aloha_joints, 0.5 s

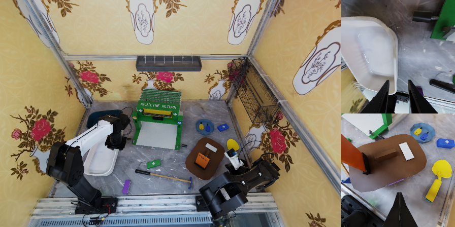R joints -67 62 41 -76 -41 -101, 149 -375 121, 57 34 -75, 52 -86 1, 0. L joints -21 97 74 -73 -10 -19, 269 233 106, -4 21 -98, -6 -98 -20, 37. Camera -130 -64 895, 64 -2 -77, -2 -100 1
[-0.369, 1.697, 1.292, -1.275, -0.180, -0.326, 0.40, -1.177, 1.088, 0.715, -1.325, -0.716, -1.769, 0.00]

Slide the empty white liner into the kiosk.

[-0.366, 1.674, 1.278, -1.326, -0.187, -0.344, 0.39, -1.177, 1.088, 0.715, -1.325, -0.716, -1.769, 0.00]
